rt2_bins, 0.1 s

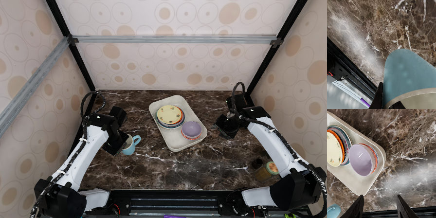R 296 -208 194, 29 27 -92, -53 -75 -39, 49. L 203 250 175, 7 -3 -100, 86 -51 7, 8. Camera -125 52 874, 63 0 -77, 1 -100 0

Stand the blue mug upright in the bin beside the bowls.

0 125 126 129 129 128 124 118 128 128 128 128 128 128 255
